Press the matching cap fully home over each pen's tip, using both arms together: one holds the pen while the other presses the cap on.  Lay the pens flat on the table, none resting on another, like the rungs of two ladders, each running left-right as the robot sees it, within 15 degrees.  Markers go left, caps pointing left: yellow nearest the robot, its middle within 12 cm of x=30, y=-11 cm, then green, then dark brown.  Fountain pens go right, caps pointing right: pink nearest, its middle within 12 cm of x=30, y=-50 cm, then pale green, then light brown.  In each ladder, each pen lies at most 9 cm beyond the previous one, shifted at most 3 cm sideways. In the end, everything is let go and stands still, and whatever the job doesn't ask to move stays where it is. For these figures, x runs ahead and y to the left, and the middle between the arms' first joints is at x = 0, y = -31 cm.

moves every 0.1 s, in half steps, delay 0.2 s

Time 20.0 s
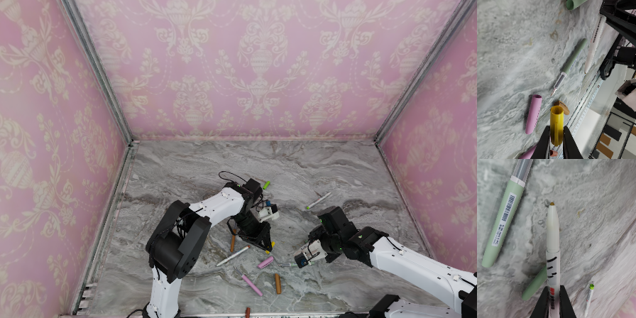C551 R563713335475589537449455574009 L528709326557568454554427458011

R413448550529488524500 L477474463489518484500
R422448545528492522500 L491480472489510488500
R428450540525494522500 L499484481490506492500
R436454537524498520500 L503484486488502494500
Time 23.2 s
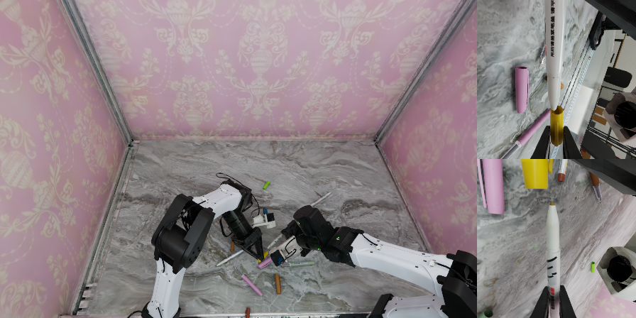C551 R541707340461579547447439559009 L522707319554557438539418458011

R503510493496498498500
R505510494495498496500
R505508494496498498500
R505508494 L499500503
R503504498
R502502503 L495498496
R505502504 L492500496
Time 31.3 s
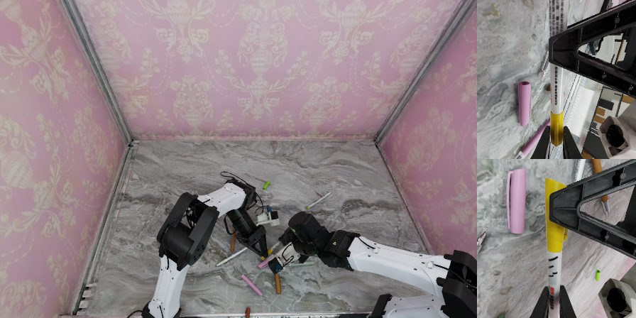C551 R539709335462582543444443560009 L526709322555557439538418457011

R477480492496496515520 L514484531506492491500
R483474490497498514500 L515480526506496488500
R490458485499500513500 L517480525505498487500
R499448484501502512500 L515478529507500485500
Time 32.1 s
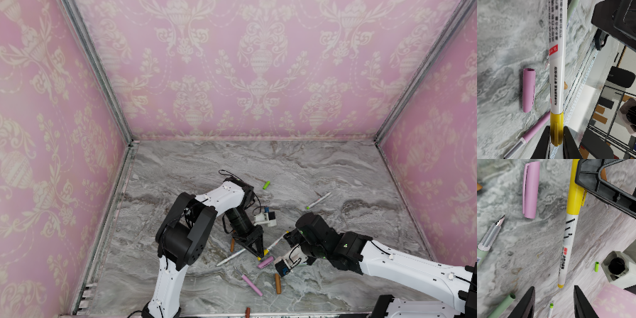C551 R544704332464582544442443558034 L521708322550560438543420458011

R426490446476530504500 L452494550526512499500
R433504449470540499500 L447498549532518504500
R445514453466548497500 L444500549539524507500
R447516452464550498500 L441500548542526508500
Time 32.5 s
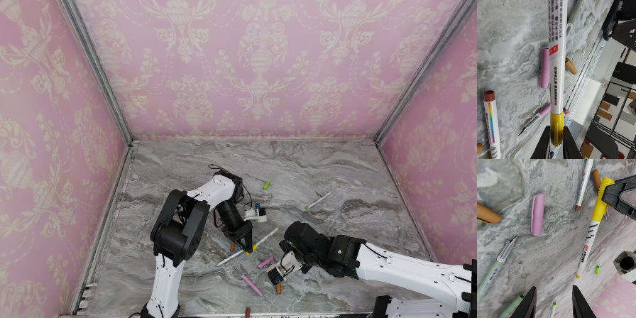C551 R538702325471586542442449563033 L512707325545564438544424453011

R447518449463552499500 L439500552546526507500
R448520443460552499500 L438494555551526506500
R449524440460552499500 L439490559555526506500
R448526436457550498500 L439492557555526506500
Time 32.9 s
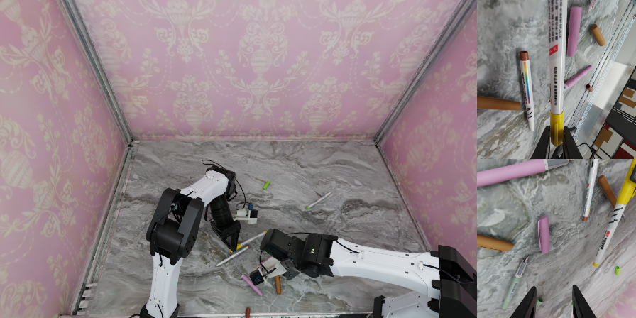C551 R532703320486592536452462579033 L499709328527575439541434437011

R447528430454550500500 L437500556554526504500
R446528426452550501500 L436506559556526503500
R445528424451550503500 L439508567560526499500
R444528420451550503500 L441506573564526497500
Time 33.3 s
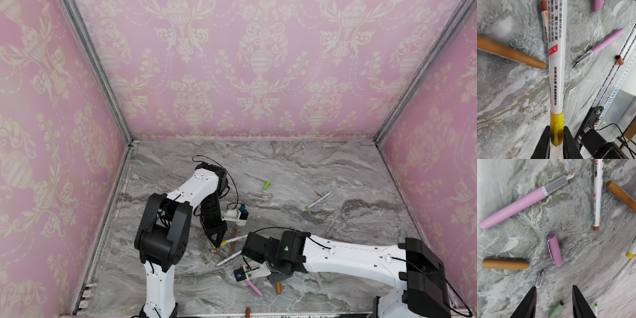C551 R526706315497597526469475592033 L485707330511586449532449420011

R444528420456542504500 L444506578565528496500
R443528418462534505500 L445506582566528493500
R454522430470564509500 L449508584565526492500
R464518445475590510500 L454508585564522490500
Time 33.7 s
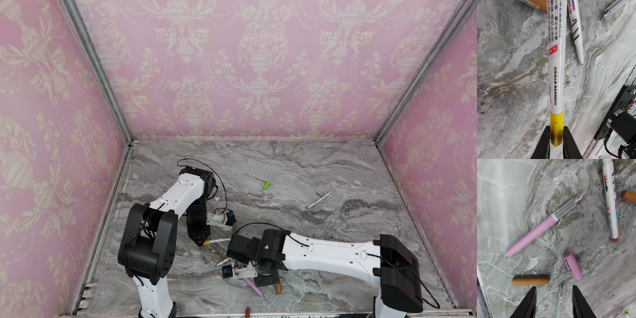C551 R520708310502599513487488598033 L472708332499593464518465408011

R474512459481598511500 L472506585558518489500
R473512465482600510500 L482506583552512488500
R473512468484594511500 L491506582547508487500
R473512468484588511500 L495506577542502488500
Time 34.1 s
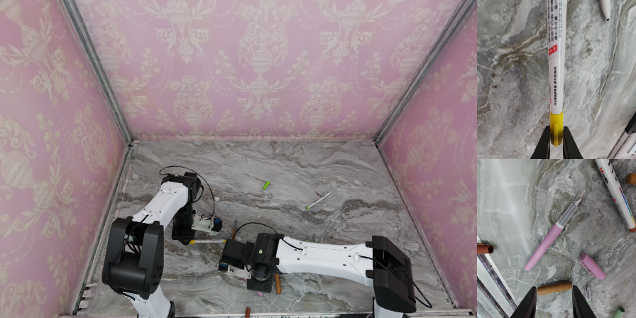C551 R519709306503600508520491598033 L461710334495597478505479402011

R471512469484578511500 L499502576540500487500
R471512469484568509500 L504500573540498487500
R472512471484548509500 L509500569538496488500
R472512471484532509500 L514504566537494487500
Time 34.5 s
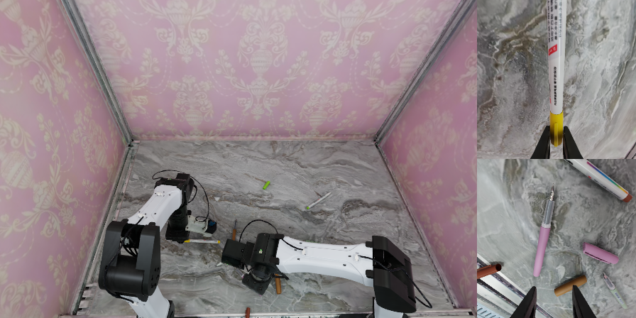C551 R519709306503600507554493584033 L457713336494598484499483401011

R472512471484520509500 L517506566535492488500
R472512471486514507500 L518504565534490486500
R472512471486512507500 L520498567534490486500
R472512471486510507500 L518494565532490487500
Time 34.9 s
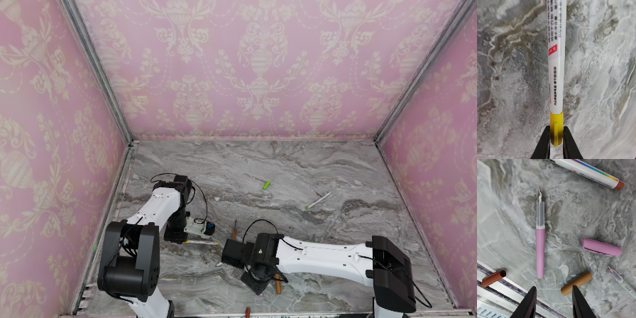C551 R519709306503600506565493576033 L456715336494599486496485401011

R476510473486508507500 L520492564532488487500
R480506478489504505500 L521492561531488488500
R484502487493502505500 L521492561530488487500
R488500494 L520492557528490488500
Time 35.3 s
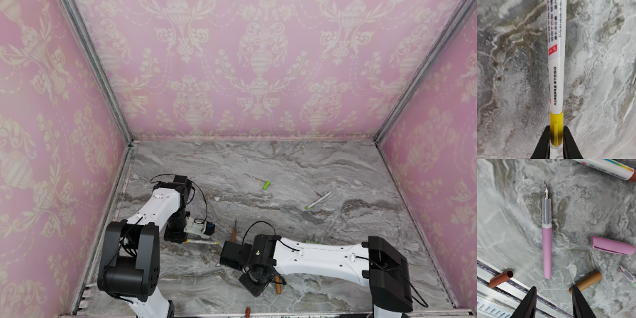C551 R517711303503600502568497573033 L456715337494599487496487401011

R494500499 L518492551525492487500
L514494541520494491500
L510496532515496494500
L505500521510498498500
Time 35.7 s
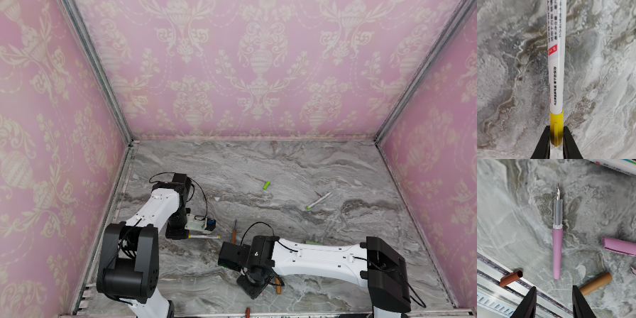C551 R516711302501600499569500573033 L457715341498600494499494400011

L502500513
L501500504
hold
hold
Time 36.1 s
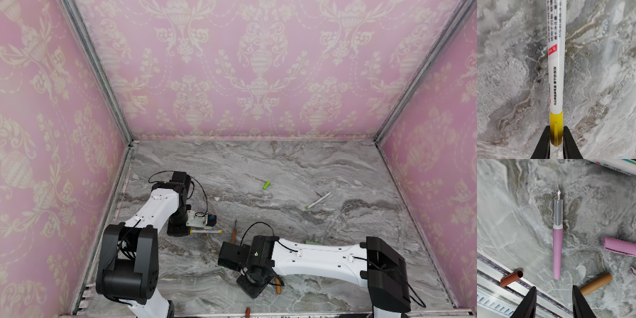C551 R516711302501600499569500573033 L458714345500600500501500400011

L499500496
L499502496
L499502496
hold
R497514507
R492528513501502502500
R490546517501504502500
R490558517501506502500
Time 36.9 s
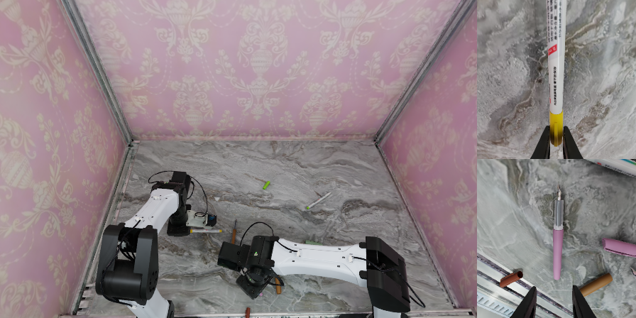C551 R515711302501600499568500573033 L458714345500600500501500400011

R497560517500506500500
R501558512
R503544508
R502536503
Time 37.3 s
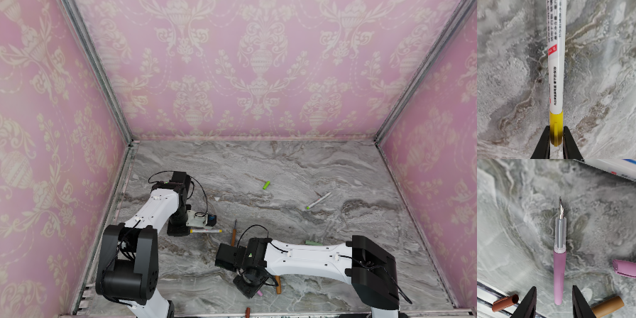C551 R513719304500600499569500572033 L458714345500600500501500400011

R502526503
R505520504
R508516502 L499512498
R508518502 L497524499
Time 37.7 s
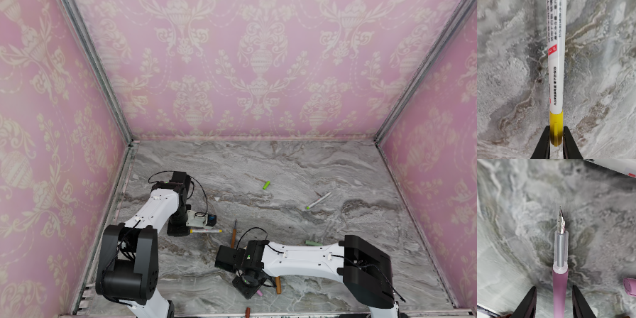C551 R512723304499600500569501572033 L458714345500600500501500400011

R508518502 L498536501
R508518502 L499542506
R508516502501504497494 L500540510
R508516502501504497494 L500538510
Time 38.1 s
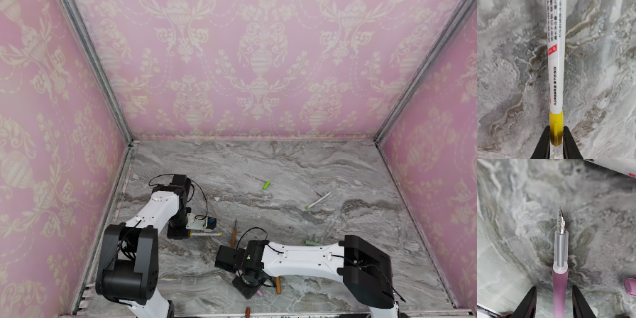C551 R512723304499600500569501572033 L458717343500600499501499400011

R508514502499504498487 L499526513
R507514500499502498487 L500518510
R509508499499502498487 L500514510
R509506496498502497490 L499512506
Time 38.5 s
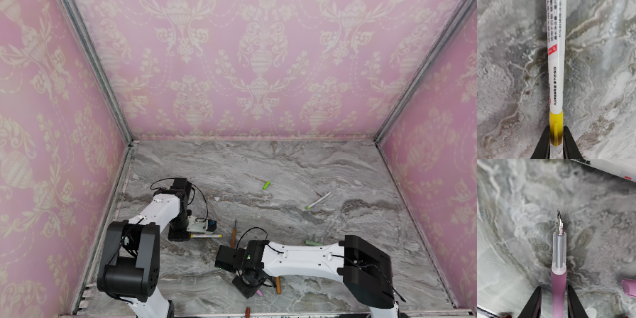C551 R512723305499600501569500572021 L458721343500600500501500400011

R509490496498502497492 L499512503497500499519
R509476496498502497493 L499512503496500501519
R511450495498502497495 L499494503497500499520
R509424496498502497495 L501472504500500500508
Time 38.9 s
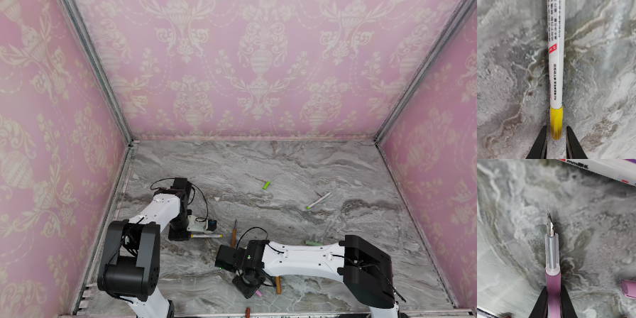C551 R512723305499600501570500572011 L458721344500600500501500400023

R523410498495502503504 L503440508503500501505
R540406499491502508500 L505414507
R569418498483500517500 L527414496504496499500
R584434495474498523500 L547424480503492501500
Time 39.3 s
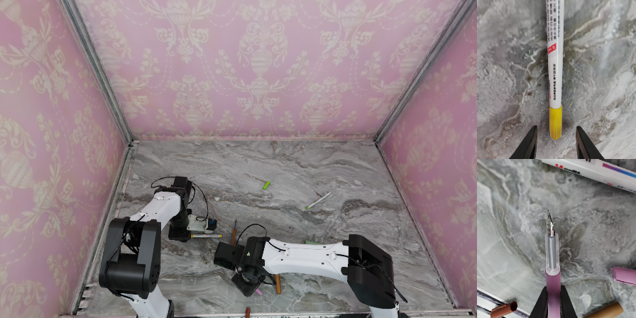C551 R513718305500600500570500571010 L458719344500600498501498400037

R588456490469494529500 L568448465500486500500
R577466488465492534500 L576464462497478499500
R566472486467490540500 L578474468500472500500
R559472486466488543500 L577478471502466499500
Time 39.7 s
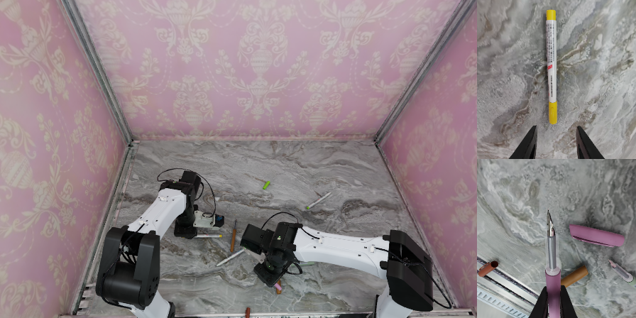C551 R528711307493599489572513568010 L466711342500600499501499400037

R557474484466486546500 L579480474504464499500
R555472484467486547500 L579482477506464498500
R558472482465486548500 L579482477506464498500
R558470479465484548500 L580484479506462498500
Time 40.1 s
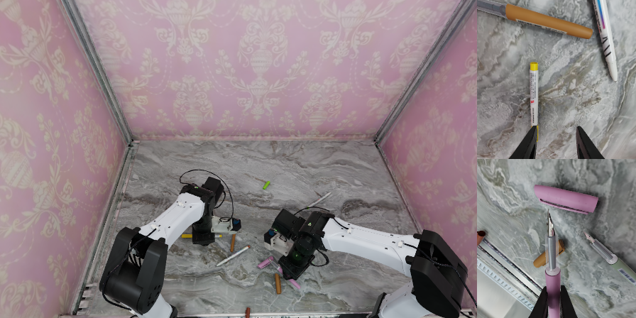C551 R542711308478594473570534563010 L479711336499600497511497401037

R562470477465484548500 L582486482506462498500
R565470472464484547500 L583490483505462497500
R568472468461484546500 L582494482503462498500
R570474464458484544500 L582496482503464498500
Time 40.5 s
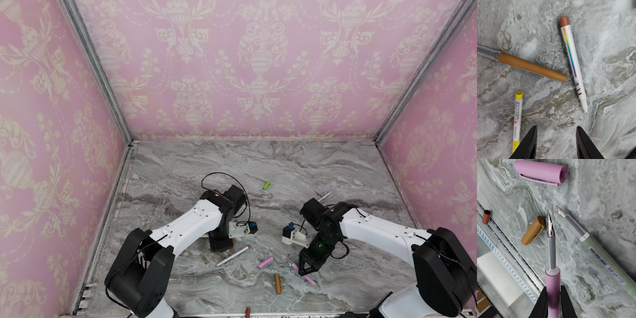C551 R553711310462583461561555557010 L492710331499600498524498403037

R570470461458484544500 L584494481503464498500
R569464462459486543500 L587494481503464498500
R561460465466488538500 L585494482503464498500
R549456473474490533500 L576492484503466498500
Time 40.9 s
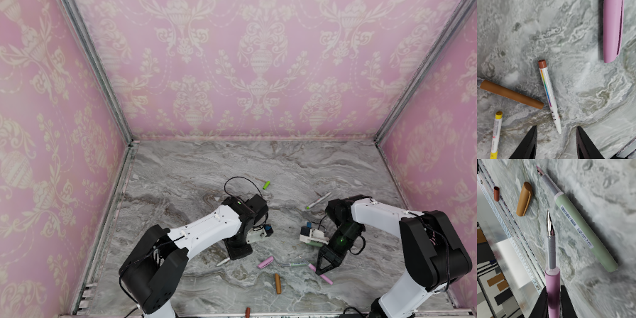C551 R567713310451568446549573547011 L504711326498600498536498407037

R536456475481490525500 L560492488503472498500
R526458475484490516500 L549492490503478498500
R519460475484490511500 L541492493503482498500
R515462475484494509500 L540492494502486499500
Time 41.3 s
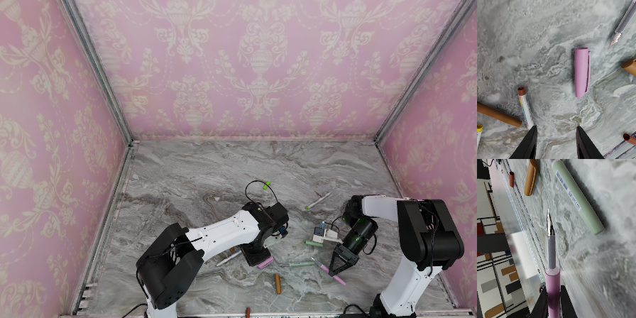C551 R575713310443557440538582542011 L515712322499600498547499412037

R513464476483496507500 L535492495502488499500
R511464478483498504500 L529492497502490499500
R506464477482498503500 L519492496502494499500
R501464477481498504500 L518490497
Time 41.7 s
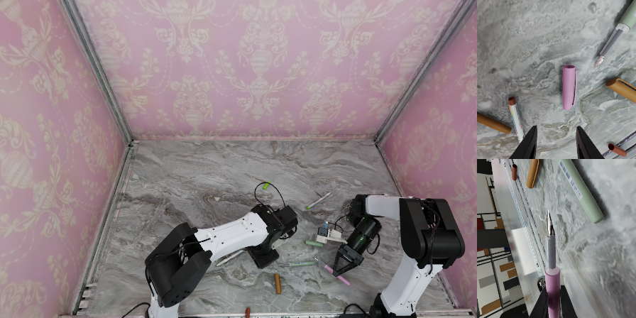C551 R578712309444556439535583544011 L520712321500600499551499414037

R500464478481498504500 L520490498
R498464480482500505500 L525492495
R498464480483500504500 L525492495
R498468480483500504500 L519492496
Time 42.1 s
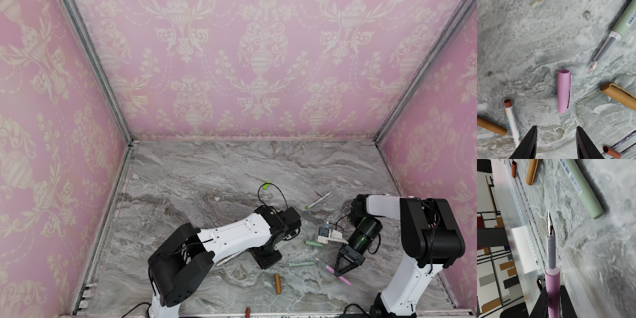C551 R579712309444555438534583544011 L522712321500600499553499415037

R497472482485500503500 L513490501
R498476487488500501500 L508490502
R496484491491502501500 L507490500
R497490495 L508492502
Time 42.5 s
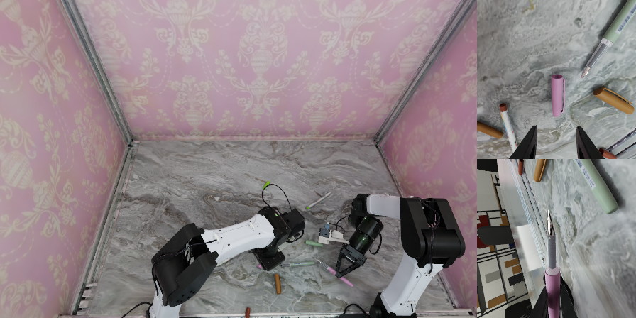C551 R579709307444552436533585540011 L524712320500600499553499415037

R498494497 L508492502
L507492500
L504496499
hold
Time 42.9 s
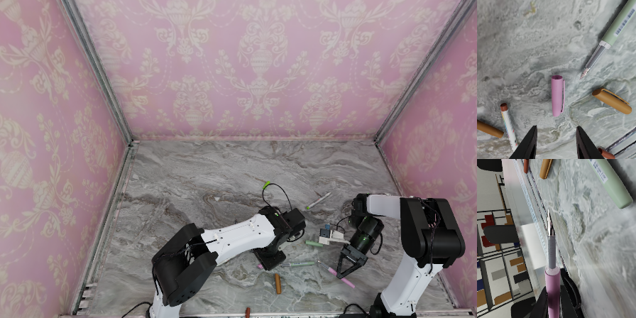C551 R579708306444550434533587537011 L525711320500600499553499415037

hold
hold
hold
hold
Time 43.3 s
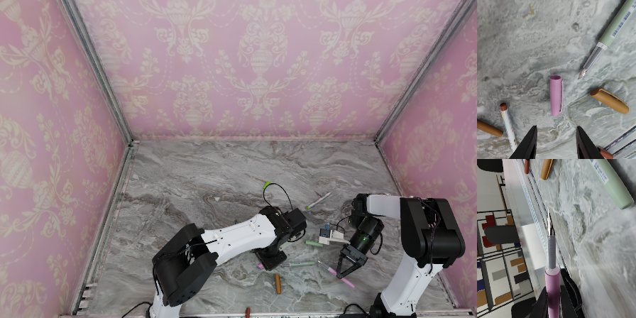C551 R579708306443549434533587537011 L525711320500600499553499415037

L504514502
L505530504500498500500
L506548505
L506560505
L501562502
L500558500
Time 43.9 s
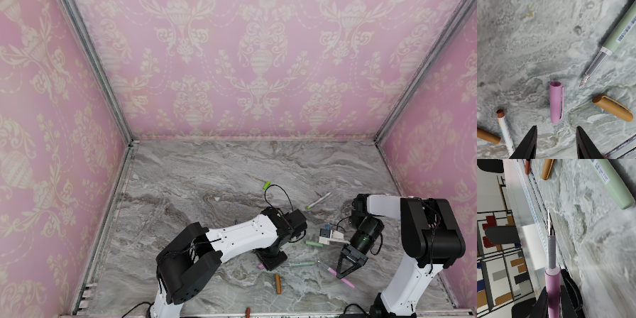C551 R578708306443549434533587537011 L526715320500600499554499416037

L501544502
L501536502
L500526500
L497522499
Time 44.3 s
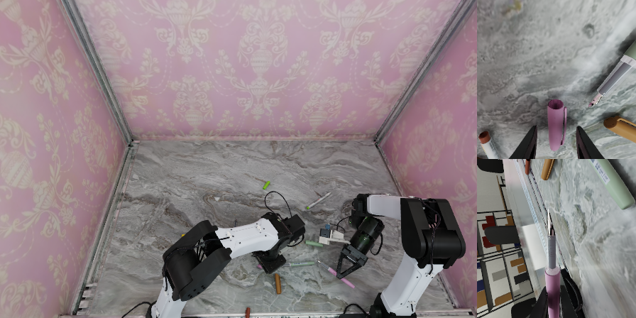C551 R578707306443549434533587537011 L526722321499600499554499416037

L496518498
L496520498
L496520498
L494520499
L496518498500498500494
L496518498500498500494
L493516497500498500487
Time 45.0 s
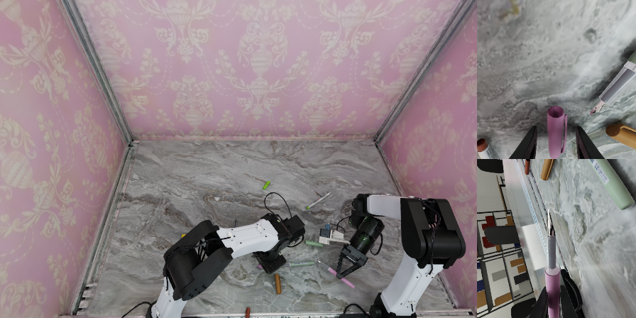C551 R578708306443549434533587537011 L527723321500600499554499416036

L493516497500498500487
L492512496500500500487
L492508496498500501488
L489492495498500501490
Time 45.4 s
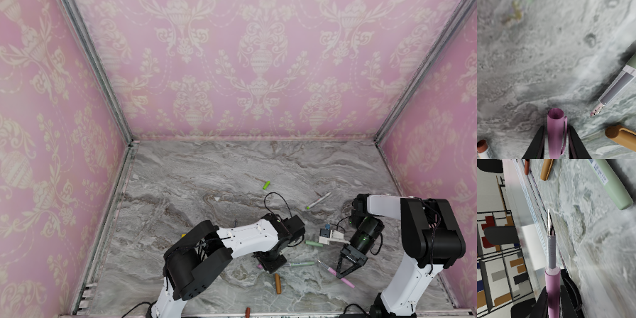C551 R578708306443550434533587537011 L527723321501600500555499416020

L489478495498500501491
L489450495498500501495
L493422497500500500495
L488416504504514499494
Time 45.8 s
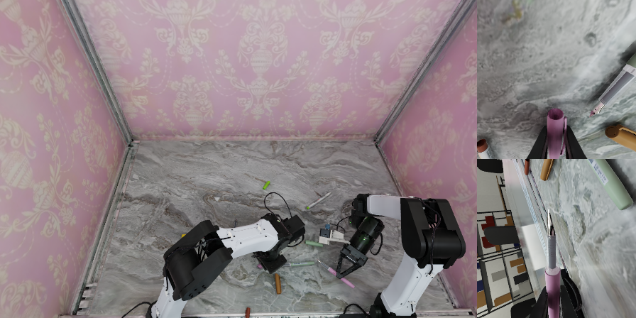C551 R578708306443550434533587537011 L527723321500600499555499416016

L479420505507528500504
L464440508509542503500
L459456511513550505500
R484500501 L458466517515554504500
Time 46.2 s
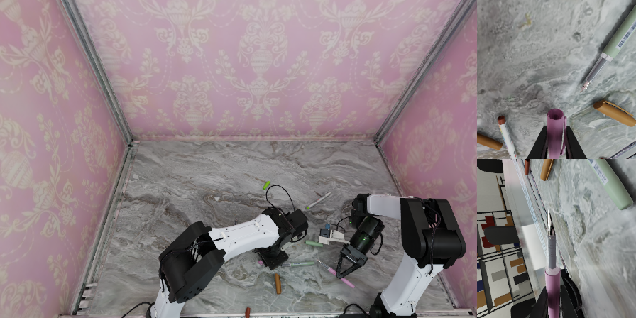C551 R578708306443550434533587537011 L527714321499600500549500413016

R468500500 L457472518517556503500
R442500501 L453480520517556503500
R422500500498500504500 L454484522517556503500
R410500504495502506500 L459486526519558499500
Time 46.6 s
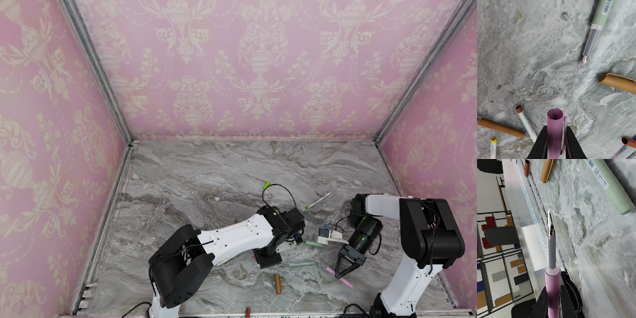C551 R576708306443550434533587537011 L522710322497600505526505404016

R405500507491506508500 L465486527518558497500
R403500511490508510500 L466488528519558496500
R403502514488508511500 L469488529520558494500
R400504514488510511500 L469490526520560494500
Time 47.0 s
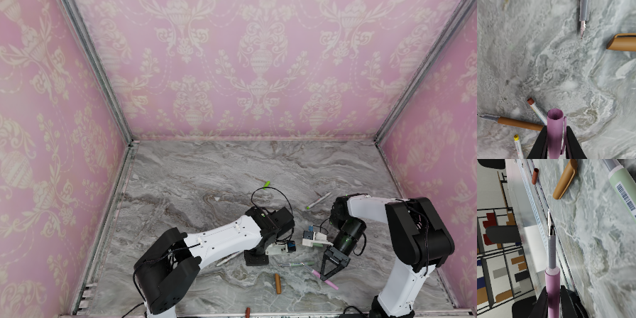C551 R564707305445548432531588537011 L516709324498599510500510401016

R400504514488510511500 L471490528521560492500
R398502515487508514500 L473490528520560491500
R397502516487508514500 L475490527520560491500
R400502518487508514500 L477490526519558489500
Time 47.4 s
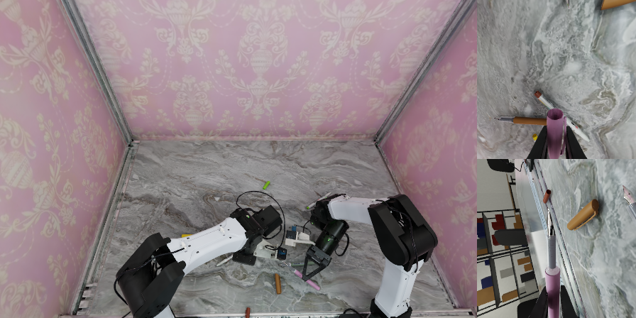C551 R550707305443542430527591532011 L510709326503599516474516405016

R408502515489508512500 L483490521518554487500
R424502516491508511500 L490490517514546488500
R437504517494506509500 L493492515511540488500
R444504517496506508500 L494492512509534489500
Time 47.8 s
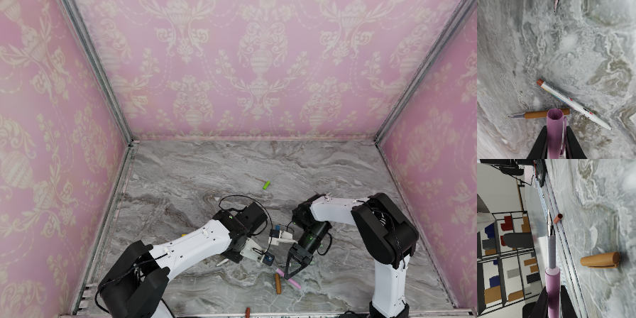C551 R537707306440536428524593527011 L504709329508597521453522415016

R448506517496504508500 L490494510509530489500
R454506515496502508500 L492492506508526487500
R459506514497502507500 L495492506506522488500
R468506510499502506500 L501492504506516488500
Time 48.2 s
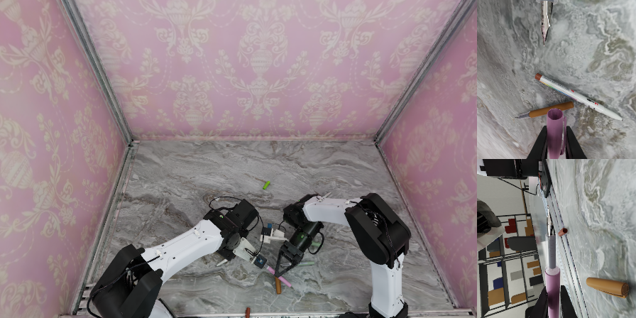C551 R531707307439534428523594524011 L501709331513597522441525423016

R471506511499502506500 L509494499505512489500
R470506513500502507500 L511494492505508489500
R468506517500500507500 L514492488503506491500
R470506516500500507500 L514492488503504491500
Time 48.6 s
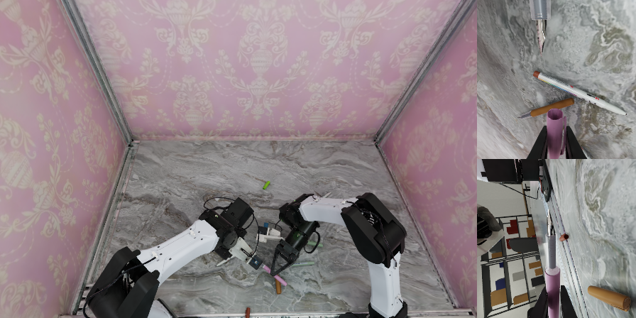C551 R528707308438533428523594523011 L500709332515596522437526427016

R474506511499500506500 L515492490503504491500
R481506504 L510494493503502491500
R482506503 L507494495503502491500
R484506501 L507494495504502492500
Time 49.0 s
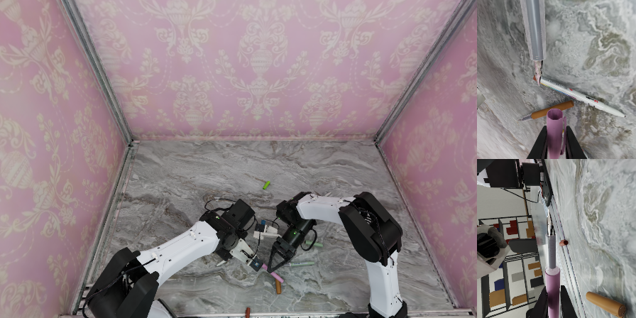C551 R526707310438533429523594524011 L501709331516596521436527428016

R485506503 L508492497504500492500
R483506504499500506500 L508492497503500491500
R485506503 L506494498504500492500
R490502502 L504496499501500494500
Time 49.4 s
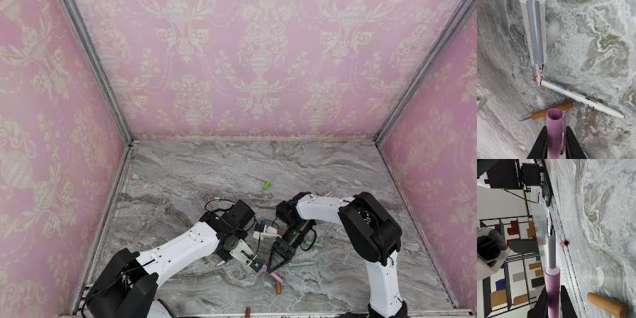C551 R526707310438532429523595523011 L502709330517596522436528428016

R494500502
hold
hold
hold
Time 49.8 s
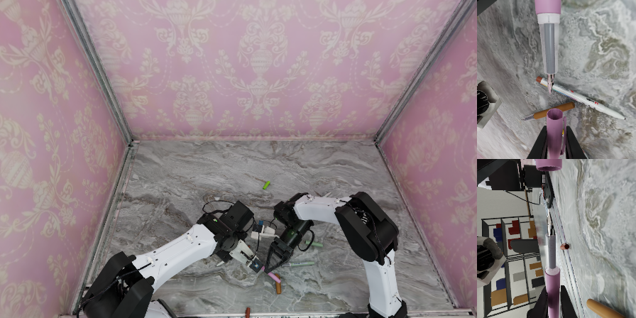C551 R524707310437531429521595523011 L502709330519595523437530429016

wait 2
L501500502
R500502500 L504500499
L508500497
L513500494
L516500489
